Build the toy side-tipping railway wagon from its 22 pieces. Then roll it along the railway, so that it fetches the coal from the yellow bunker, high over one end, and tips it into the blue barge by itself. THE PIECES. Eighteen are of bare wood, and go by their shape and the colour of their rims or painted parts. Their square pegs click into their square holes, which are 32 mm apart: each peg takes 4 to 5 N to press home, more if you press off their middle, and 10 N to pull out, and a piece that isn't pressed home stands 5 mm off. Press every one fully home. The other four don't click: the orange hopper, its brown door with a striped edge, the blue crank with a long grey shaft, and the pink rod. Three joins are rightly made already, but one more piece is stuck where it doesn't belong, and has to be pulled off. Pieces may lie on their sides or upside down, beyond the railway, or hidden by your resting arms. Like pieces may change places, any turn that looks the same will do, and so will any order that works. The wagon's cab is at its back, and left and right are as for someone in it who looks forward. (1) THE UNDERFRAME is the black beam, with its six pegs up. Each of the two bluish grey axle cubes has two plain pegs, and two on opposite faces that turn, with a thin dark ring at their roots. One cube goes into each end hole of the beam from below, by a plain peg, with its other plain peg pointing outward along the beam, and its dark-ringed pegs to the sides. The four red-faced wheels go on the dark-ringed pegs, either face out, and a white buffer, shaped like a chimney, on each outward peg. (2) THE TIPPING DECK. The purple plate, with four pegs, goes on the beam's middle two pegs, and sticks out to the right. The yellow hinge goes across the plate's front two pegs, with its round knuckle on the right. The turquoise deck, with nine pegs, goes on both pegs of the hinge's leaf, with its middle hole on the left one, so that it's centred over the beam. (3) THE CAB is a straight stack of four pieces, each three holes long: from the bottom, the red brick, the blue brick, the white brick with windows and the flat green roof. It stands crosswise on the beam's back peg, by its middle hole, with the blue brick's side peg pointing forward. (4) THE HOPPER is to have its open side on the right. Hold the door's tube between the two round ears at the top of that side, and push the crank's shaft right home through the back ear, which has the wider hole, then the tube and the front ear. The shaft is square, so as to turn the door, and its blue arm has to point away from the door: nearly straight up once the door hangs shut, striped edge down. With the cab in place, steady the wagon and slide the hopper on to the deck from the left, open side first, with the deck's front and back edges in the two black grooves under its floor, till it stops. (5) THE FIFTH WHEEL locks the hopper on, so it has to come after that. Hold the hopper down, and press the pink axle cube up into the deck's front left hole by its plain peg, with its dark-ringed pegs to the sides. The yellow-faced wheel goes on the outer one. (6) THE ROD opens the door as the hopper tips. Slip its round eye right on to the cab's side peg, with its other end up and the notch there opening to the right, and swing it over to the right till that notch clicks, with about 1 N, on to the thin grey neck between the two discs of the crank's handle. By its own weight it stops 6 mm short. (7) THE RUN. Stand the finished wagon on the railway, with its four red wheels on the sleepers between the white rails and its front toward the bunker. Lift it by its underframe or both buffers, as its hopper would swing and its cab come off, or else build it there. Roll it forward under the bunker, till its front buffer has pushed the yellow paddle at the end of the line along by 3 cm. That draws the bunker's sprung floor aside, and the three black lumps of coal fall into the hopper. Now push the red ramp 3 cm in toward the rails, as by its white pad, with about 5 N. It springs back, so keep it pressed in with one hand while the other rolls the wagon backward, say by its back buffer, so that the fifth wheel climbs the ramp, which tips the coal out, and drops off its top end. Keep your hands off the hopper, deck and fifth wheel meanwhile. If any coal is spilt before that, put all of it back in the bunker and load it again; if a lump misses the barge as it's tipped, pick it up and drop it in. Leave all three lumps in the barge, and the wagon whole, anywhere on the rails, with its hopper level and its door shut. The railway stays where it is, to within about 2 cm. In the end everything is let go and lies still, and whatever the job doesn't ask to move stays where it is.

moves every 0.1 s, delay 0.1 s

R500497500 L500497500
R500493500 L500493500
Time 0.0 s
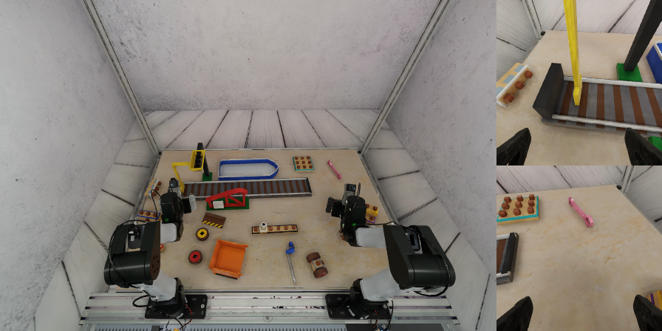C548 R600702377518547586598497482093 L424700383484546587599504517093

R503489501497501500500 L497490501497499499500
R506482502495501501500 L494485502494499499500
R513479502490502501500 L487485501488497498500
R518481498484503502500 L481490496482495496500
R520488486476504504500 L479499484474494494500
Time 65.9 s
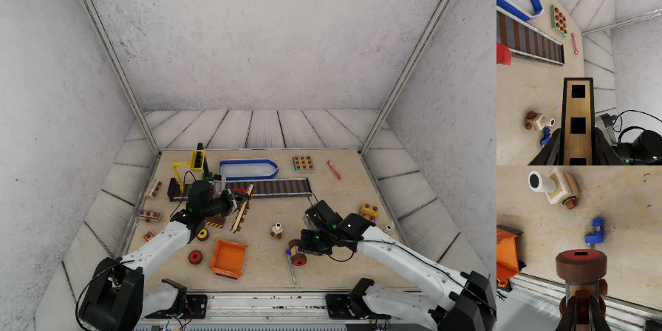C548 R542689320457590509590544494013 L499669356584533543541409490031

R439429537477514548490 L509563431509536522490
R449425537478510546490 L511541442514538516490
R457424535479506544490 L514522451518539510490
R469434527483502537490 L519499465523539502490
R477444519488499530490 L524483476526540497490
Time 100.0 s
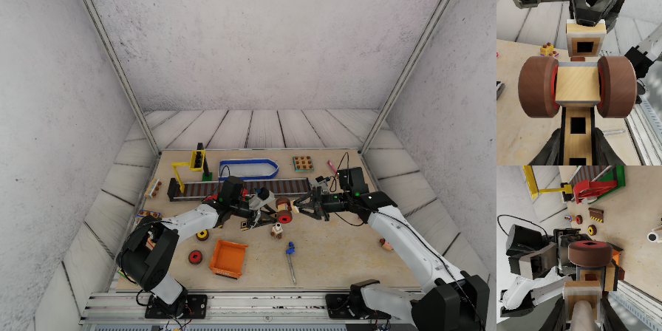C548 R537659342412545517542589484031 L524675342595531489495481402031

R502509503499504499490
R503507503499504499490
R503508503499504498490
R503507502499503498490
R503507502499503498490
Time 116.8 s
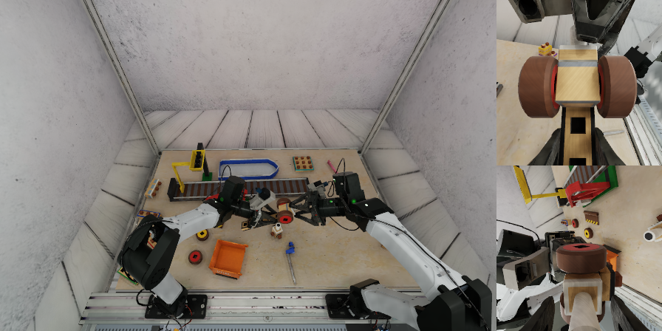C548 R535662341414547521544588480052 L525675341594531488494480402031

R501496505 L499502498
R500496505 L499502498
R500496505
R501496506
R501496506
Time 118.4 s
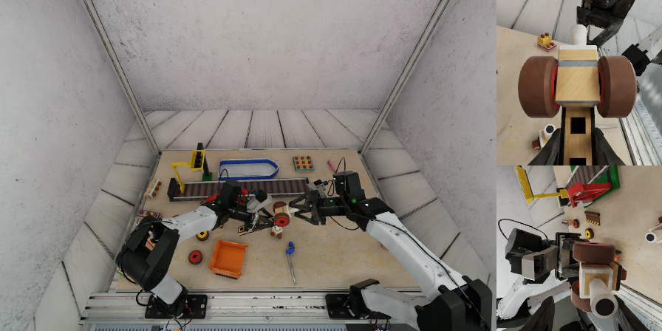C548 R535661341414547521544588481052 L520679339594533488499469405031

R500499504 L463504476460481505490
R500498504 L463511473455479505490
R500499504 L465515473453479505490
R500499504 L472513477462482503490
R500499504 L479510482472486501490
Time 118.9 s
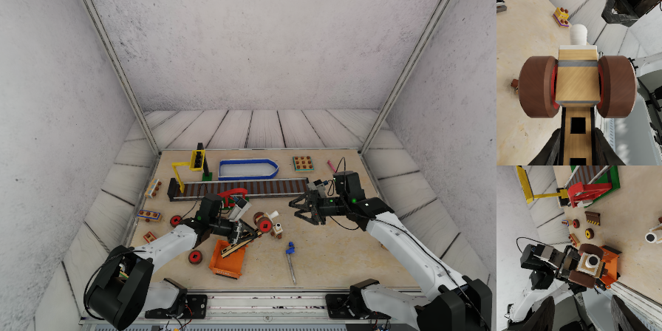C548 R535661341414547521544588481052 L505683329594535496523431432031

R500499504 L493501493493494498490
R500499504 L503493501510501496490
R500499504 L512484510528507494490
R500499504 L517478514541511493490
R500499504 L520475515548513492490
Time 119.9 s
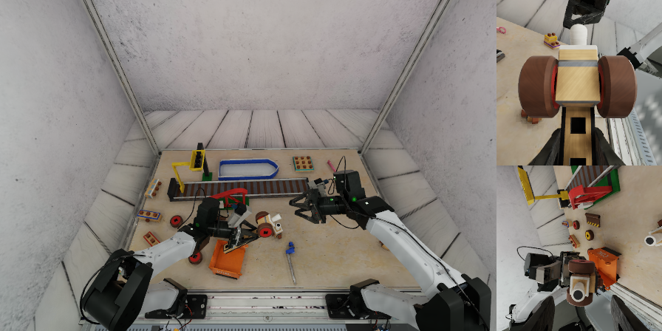C548 R536661343415547522544588482052 L508679330597525499506472404031

R515487495500499504500 L524461513559509488490
R510487496500498507500 L523460512559508487490
R496488501501496513500 L523459510559507487490
R485488506502495518500 L522460509559506486490
R476490507502493521500 L522459506559504485490
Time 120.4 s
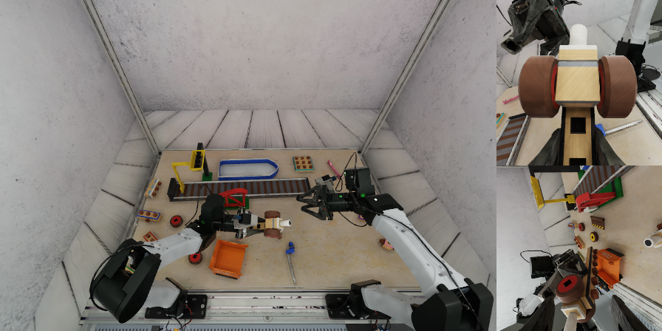C548 R540656345412541524538591484052 L515670332599514497493534406031

R473493507500492523500 L521460505558503485490
R470492501500489522500 L520459503557502484490
R470489497501488521500 L520458504557501483490
R470488495502490517500 L518461503554499483490
R470490494502492513500 L517463501551498483490
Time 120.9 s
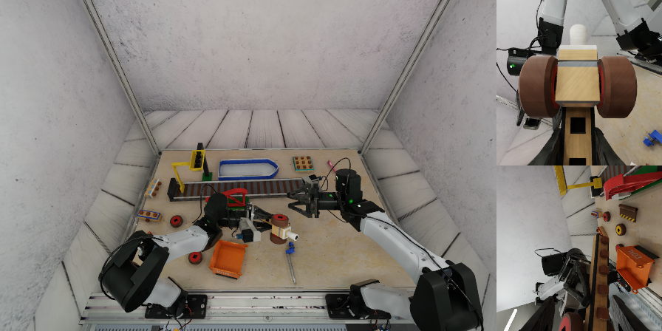C548 R530656346403519515517598486052 L522661331600501492495584446031

R475492496502495508500 L513468500541498486490
R481495498501498505500 L511471502532497488490
R490499501500501503500 L508477504521496491490
R496502502 L507483505512496493490
R499504503498503501500 L506487506507496495490
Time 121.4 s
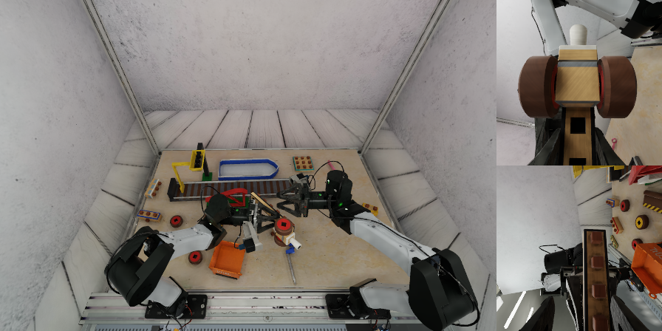C548 R522653345401510508509599490052 L524654329599493488505599484031

R500506502498502500500 L506489506504497496490
R500508501497502500500 L506489506502497496490
R500508501497502499500 L506489506502497497490
R500509501497502499500 L506489506501497497490
R500509501497502499500 L505489506501497497490
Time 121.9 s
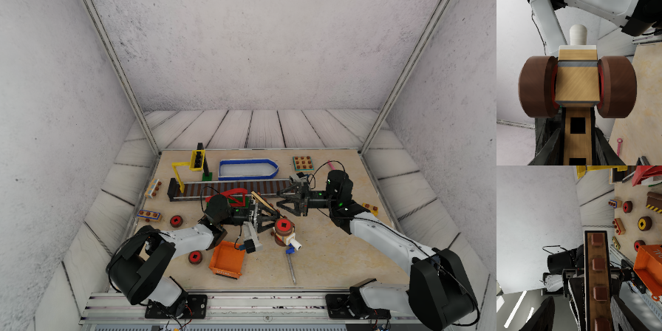C548 R522652345401509508508599491052 L525654330599492488507599487031

R500509501497502499500 L505489506501497497490
R500509501497502499500 L505489506501497497490
R500509501497502499500 L505489506501497497490
R500509501497502499500 L505489506501497497490
R500508500497501499500 L505489506501497497490
R500505500 L505491505500497497490
R500502500 L504495504499497498490
L502498503
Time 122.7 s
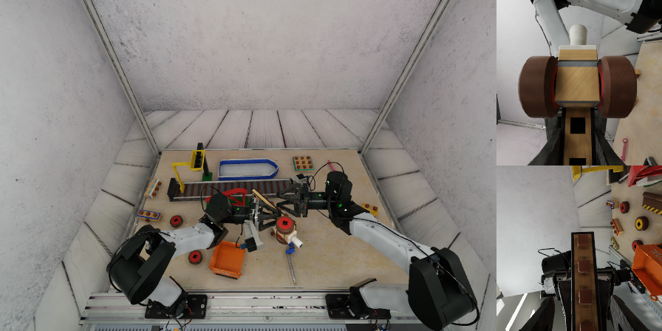C548 R522653345401510509509599489052 L526652330599490489509599489031

L501499503
L501499503
L501499502
L501499502
L501499502
L501499502
L501499502
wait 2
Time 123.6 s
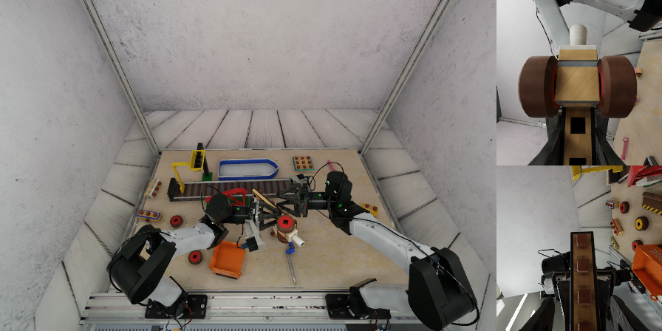C548 R522654345401510509509599488052 L526652331599489490510599489031

hold
hold
hold
hold
R491501500
R485502501
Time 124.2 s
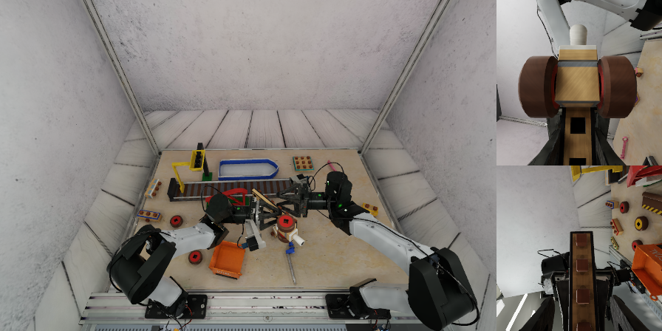C548 R522654345401510509509599488052 L526651331599489491510599488031

R481501501
R487498504
R490493505504502502500
R491491506504502502500
R490491505504501502500
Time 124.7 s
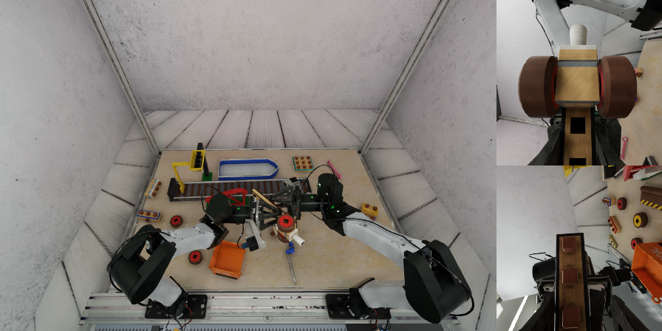C548 R516657345401512508510598485052 L526651331599489491510599488031

R490491505504501502500
R490490504504501502500
R489490504504501502500
R490489504504501502500
R493489505504501502500
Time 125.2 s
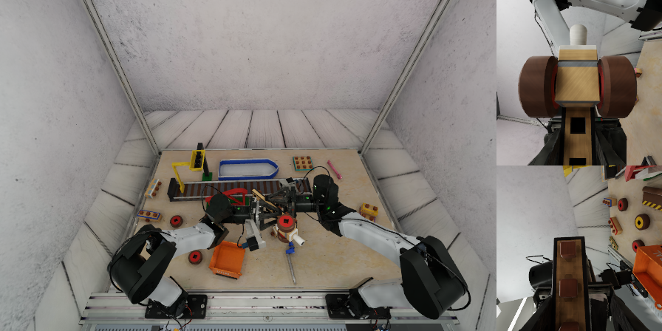C548 R513658345401512508510598486053 L526652331599489491510599487031

R496488505503500502500
R498488505503500502500
R498488504503500502500
R498488504503500502500
R498488504503500502500
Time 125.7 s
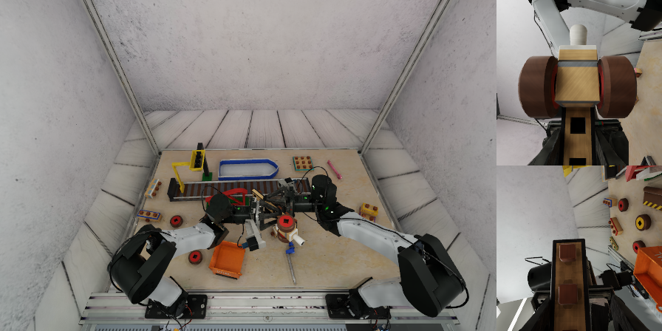C548 R512658345401511508510598485053 L526652331599489491510599487031

R498488504504500502500
R498488504504501502500
R498488504504501502500
R498488504504500502500
R498489504503500502500
R498489504503500502500
R498489504503500501500
R499489504503500501500
R499489503503500501500
R499490503503500501500
R499490503503500501500
R499490503503500501500
R499490503503500501500
R499490503503500501500
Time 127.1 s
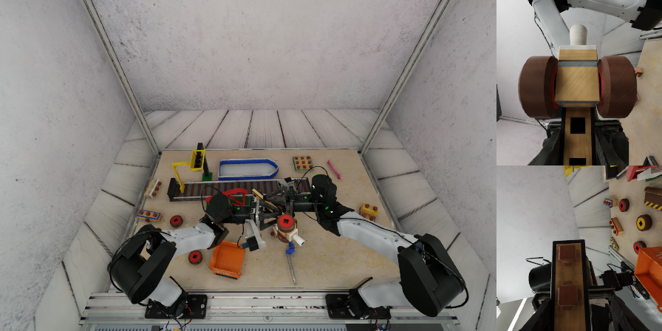C548 R511657345401511508510598486053 L526651331599489491510599488031

R499491503503500501500
R499494502
R500497501
hold
hold
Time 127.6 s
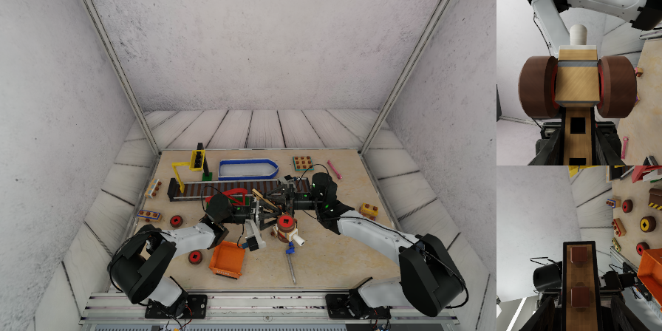C548 R511655346401510508509599487053 L526651331599489491510599488031

R500499501502500500460
R500498501502500500460
R500498501501501501465
R500499501501500500471
R500499500501500500471
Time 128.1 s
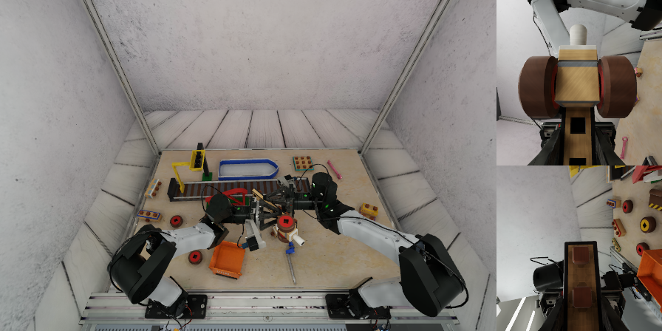C548 R511655346401510508509599488031 L526651331599489491510599488031

R500499500501500500471
L500500500500500500522
L500500500500500500522
L500500500500500500520
L500502499
R500497500 L500503499
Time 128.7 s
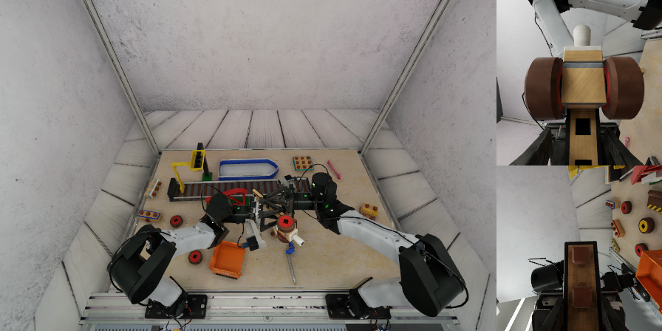C548 R511656346401511509510599488031 L526651331599488491511599489051

R500498500 L500504500
R500497500 L500504500
R500498500 L500504500
R500497500 L500504500
R500498500 L499504500
R500498500 L500504500
R500497500 L500504500
R500497500 L499504500
R500498500 L499504501
R500498500 L499504500
R500498500 L499504500
R500497500 L499504500
R500498500 L499504500
R500498500 L499504500
R500498500 L500504501
R500498500 L500504501
R500497500 L500504501
R500498500 L500504501
R500498500 L500504501
R500498500 L500504500
R500498500 L500504500
R500498500 L500504500
R500498500 L500504500
R500498500 L500504501
R500498500 L500504500
R500498500 L500504500
R508498505500502501490 L496504501499500501505
R515497510500505501490 L493505501499500501505
R535497518500510501490 L485505502
R552497524499515500490 L479504503
R569499523499519500490 L478501507495500501500
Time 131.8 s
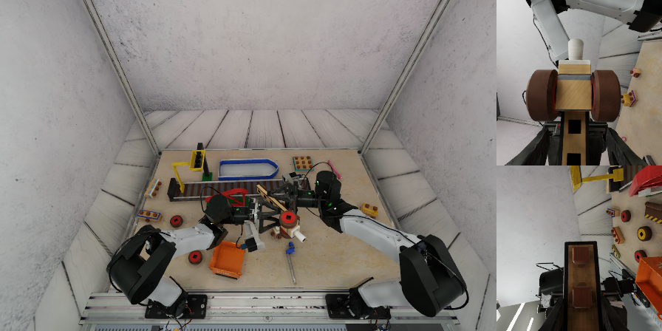C548 R517654351402510517508599489031 L524653331599490491509599488056

R576503519498521500490 L482499509491500501500
R580509511496521499490 L495498516480500504500
R581512507495522499490 L506500522471499506500
R575513499495520500490 L517500529462497508500
R568515493495519500490 L523503536455495509500
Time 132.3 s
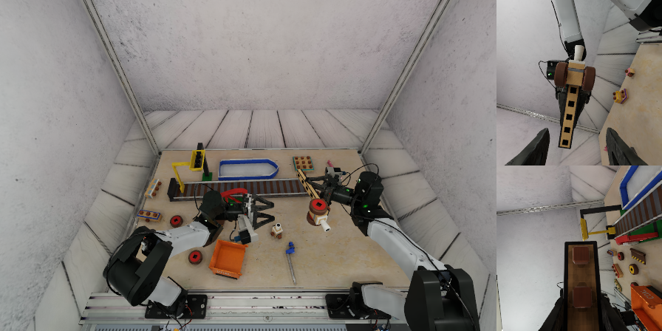C548 R551651362414508551503599490031 L521652336599492494506596471056

R548516489495513501490 L526511539450492511500
R533515488495509501490 L528517537447491512500
R514513490495503501490 L527519534447490512500
R503512491495499501490 L526520532447489513500
R498512492496498501490 L524522529447487513500
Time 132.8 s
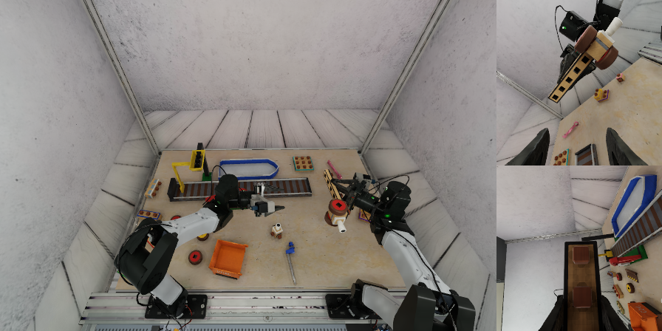C548 R569652362426508567501599489031 L530653348600503504501567426056

R498511493496498501490 L522523527447486513500
R498511493496498501490 L520525523448485514500
R498510493496498501490 L519527521449484514500
R499510493496498501490 L516528517450482514500
R499510493497498501490 L515529514451481515500
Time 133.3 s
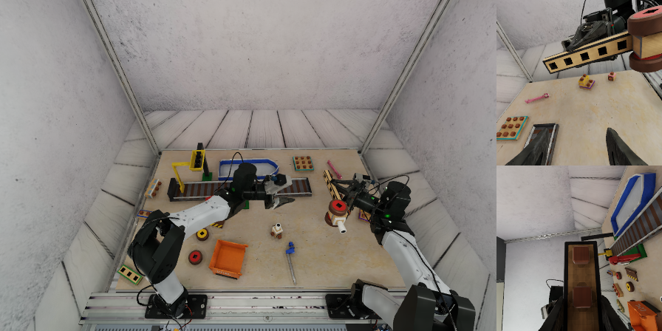C548 R569653361426509566501599488031 L539658357596523513510515402056

R499510494497498501490 L511530511452479515500
R498510494497499501490 L509530509453478516500
R498510494497499501490 L505530504454476517500
R498510494497499501490 L503530501455475517500
R499509494497499501490 L499530497457473518500
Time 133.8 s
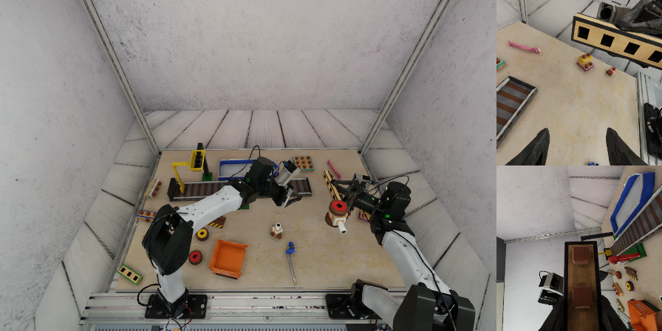C548 R569653361426509566501599488031 L544665361586548517535467413056

R499508495 L496530495458472519500
R499508494497499501490 L491529492460469521500
R499508494 L487528490462468522500
R498508494497499501490 L482526485464466524500
R499508495497499501490 L478526483466465525500
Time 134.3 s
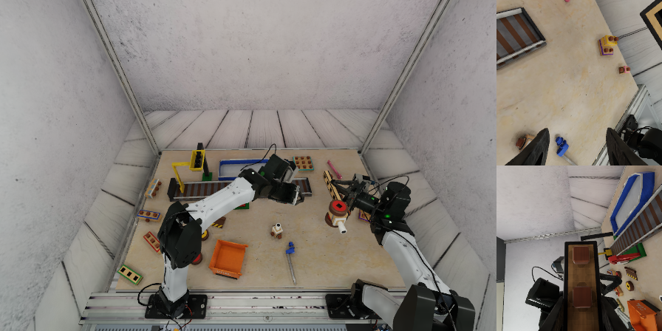C548 R569653361426509566501599488031 L544671358567573515569446452056

R499508494497499501490 L473525480469463527500
R499508494497499501490 L468524477471462529500
R498508494497499501490 L465530478474462531500
R498509494497499501490 L464536479477462533500
R499509495497499501490 L466548482480464534500
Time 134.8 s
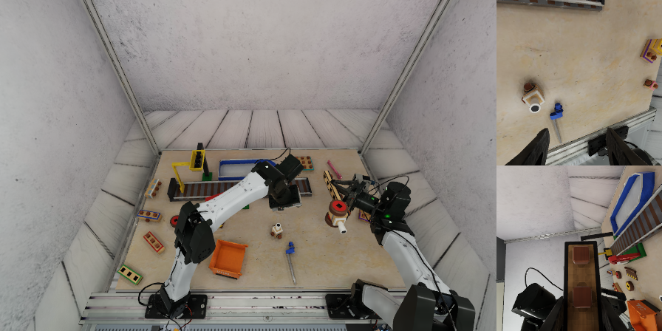C548 R569653361426509566501599488031 L537676352538592509592461503056

R499508495497499501490 L468556484483467534500
R499508495497499501490 L473555488488475528500
R499509495497499501490 L477549491492481522500
R498508495497499501490 L484534495497488514500
R499509495497499501490 L488527497498493510500
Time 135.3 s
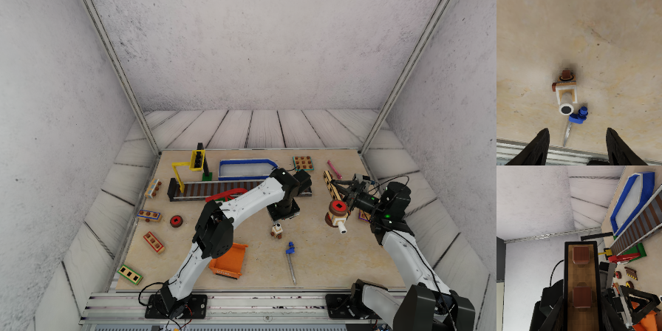C548 R569653361426509566501599488031 L530693348507600501593493537056

R499508495497499501490 L492520498499497507500
R499508495497499501490 L495515499499498505500
R498508494497499501490 L495513499499499505500
R499508495497499501490 L495511498499499505500
R499509495497499501490 L495511498498500505500
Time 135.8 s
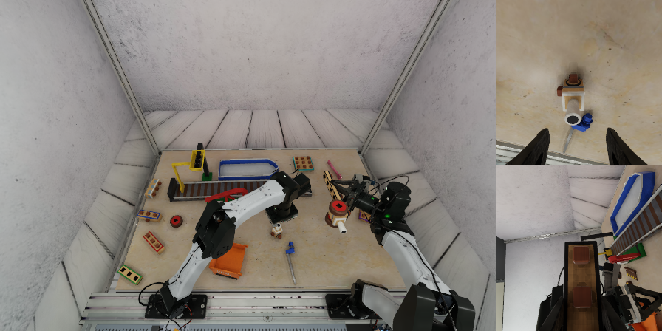C548 R569653361426509566501599488031 L529696348504600501591496540056

R499508495497499501490 L494511498498500505500
R499508495497499501490 L494511497498500505500
R499508495497499501490 L494511497498500505500
R498509494497499501490 L494511497498500505500
R499508495497499501490 L494511497498500505500
R499508495 L494511497498500505500
R499507495 L495510498498500505500
R499506495 L495508498498500504500
R499507495 L496504498
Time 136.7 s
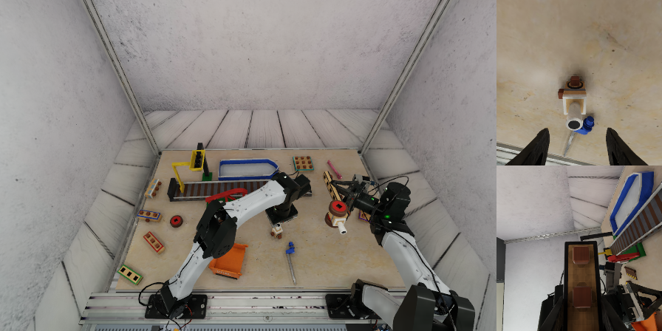C548 R569654361426509566501599487031 L529698348502600500591498540056

R499507495 L497500498
R499507495 L497499498
R499507495 L497499498
R499507495 L498498499
R499506496 L498498499
R499503498 L498498499
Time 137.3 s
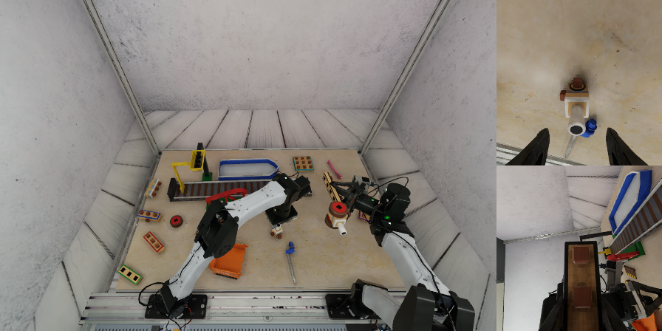C548 R569655360425509566500599486031 L528699347501600500591500541056

R499502499 L499498499
L498498499
L499498499
L499498499
L499498499
L499507499
L499513499
L500518499
L503512501
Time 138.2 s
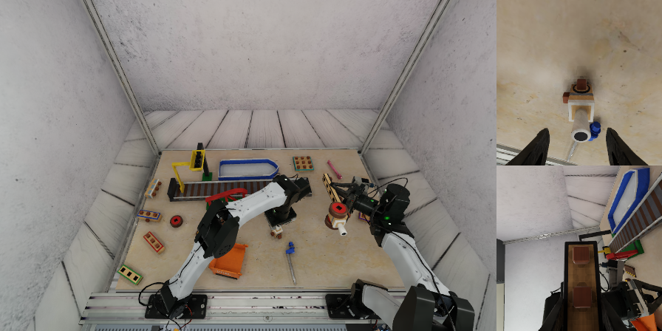C548 R569655360425510565500599485031 L527702346498600498591502540056

L505509503502500498500
L505508503502500498500
L504509503
L504509502
L504509502
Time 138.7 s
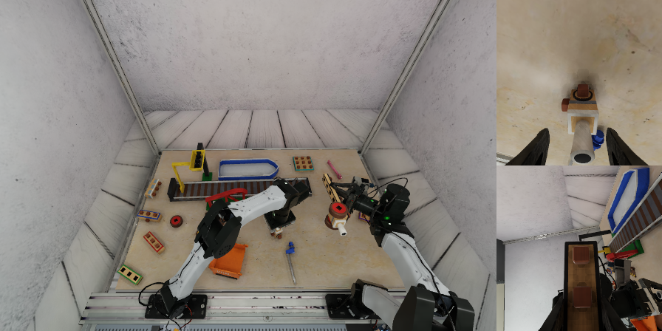C548 R569655360425510565500599485031 L527706346499600499592502540056

L503511502
L503510502
L503507502
L503504502
L503503502
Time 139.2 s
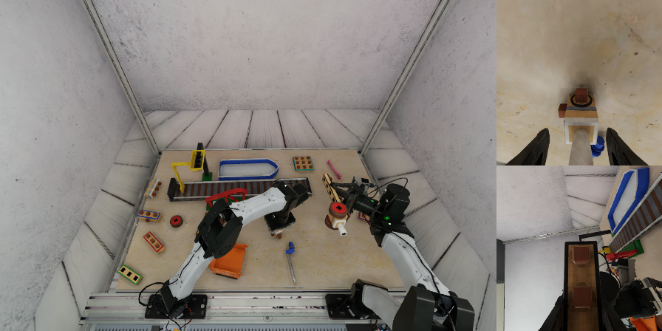C548 R569655360425510565500599485031 L527709346499600499592501540056

L502503502
L502503501
L501503501
L501503501
L501503501
L501502501
L501502501
L501502501
L501502501
L501502501
L501502501
L501502501
hold
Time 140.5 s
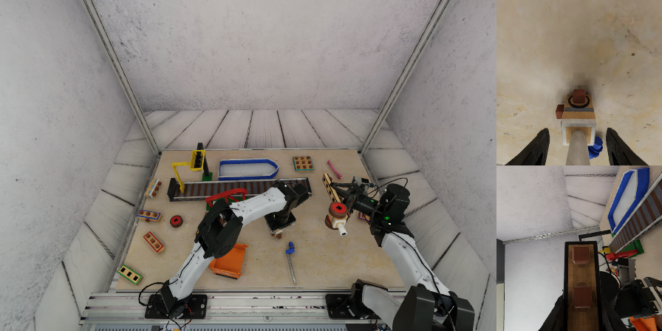C548 R569655360425510565500599485031 L528709347500600500592500540056

hold
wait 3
L500500500500500499460
L500500500500500499460
L500500500500500500462
L500499500500500500470
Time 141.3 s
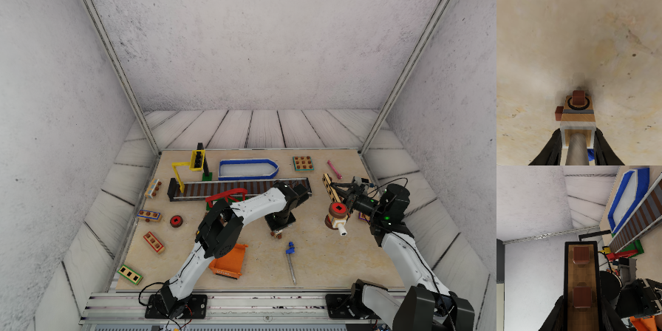C548 R569655360425510565500599485031 L528710347500600500592501540030

L500499500500500500470
L500499500500500500470
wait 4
L500496500
L500493500
L500484500
L501475501
L503472502500505495490
L503474503500510493490
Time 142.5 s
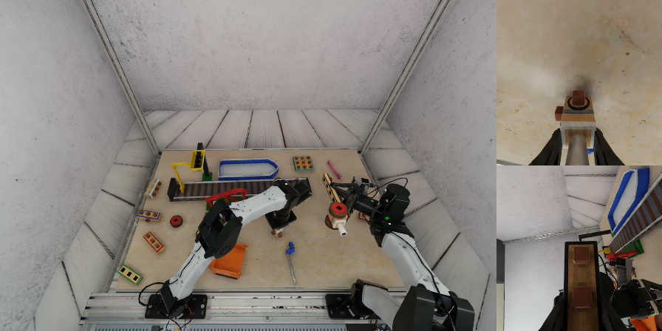C548 R569655360425510565500599485031 L529706347500600500592499540030

L505481504500521487490
L510480507502530480490
L513478513506536473490
L518473518511541468490
L522469520516543465490
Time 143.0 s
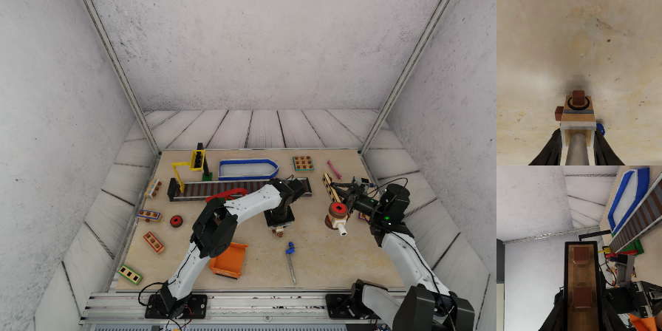C548 R569655360425510565500599485031 L529706347512599496598489515030

L525467520520545464490
L524464519524546464490
L522462518528545465490
L519459516532544465490
L517455515535543466490
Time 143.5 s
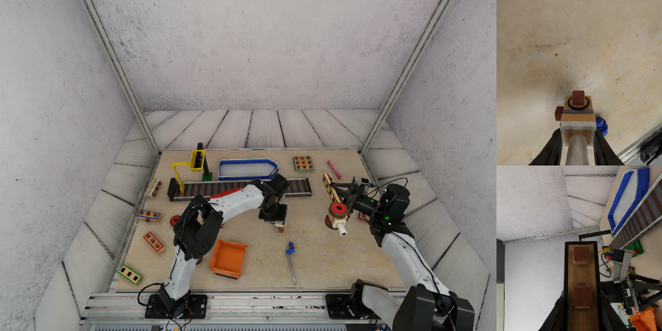C548 R569655360425510565500599485031 L531704351542591497585460466030

L515452514538542466490
L513449513541541467490
R496501500502498497490 L509448510544540468490
R492502500505496493490 L507447507546539468490
R481505500510492486490 L504446504548537469490
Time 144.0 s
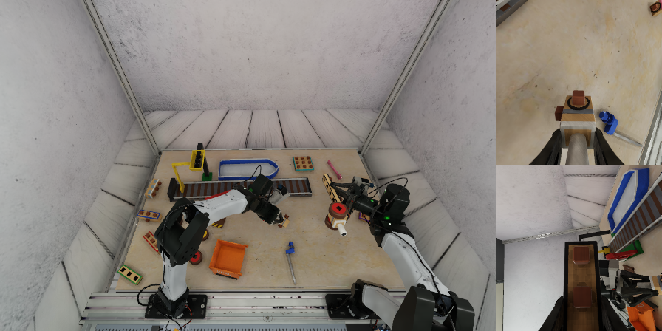C548 R568656360425510565501599486031 L530698353566575501547460421030

R472506500515489480490 L502445502550536470490
R465507500520485474490 L500445499553534471490
R464508500524484470490 L498444496554533471490
R464511497526482468490 L494445493556532472490
R464514494527480467490 L492445490557530473490
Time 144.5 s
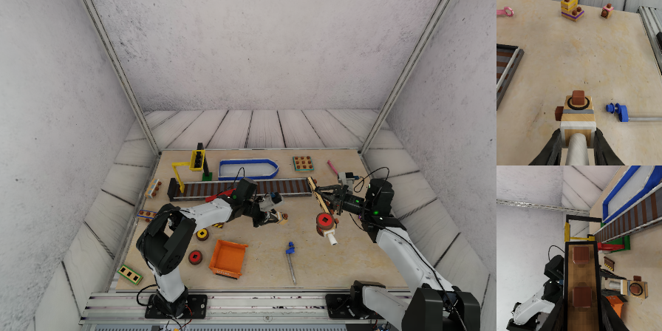C548 R555659357416519551527596509031 L527692351583556504507496400030

R466516490528478468490 L489446487558529474490
R467517487528477469490 L488447483559528475490
R470518483529475471490 L486450480560526476490
R471517480529474472490 L484452477561525477490
R474517478529472474490 L481462474561524478490
